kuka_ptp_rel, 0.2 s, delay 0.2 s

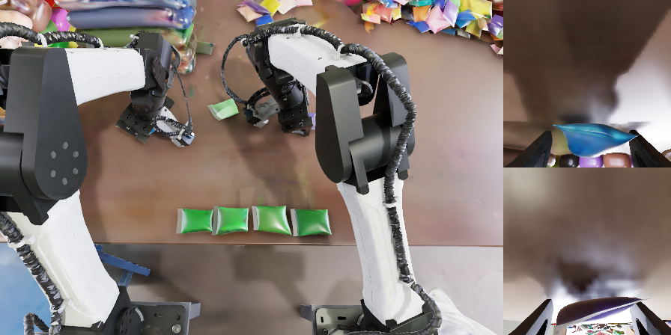R joints 21 144 120 -75 26 -70, 442 -120 14, 2 -46 -89, 100 5 0, 72. L joints -3 121 80 -39 -24 114, 425 261 14, 19 40 -90, -91 42 0, 72. Camera 55 1 565, 42 0 -91, 2 -100 0

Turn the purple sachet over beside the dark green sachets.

R: PTP_REL {A1 0.02, A2 -0.11, A3 -0.09, A4 -0.02, A5 0.00, A6 0.02}
R: GRIP(72.9)
L: PTP_REL {A1 -0.03, A2 0.01, A3 0.05, A4 -0.07, A5 0.01, A6 -0.05}
L: GRIP(72.6)
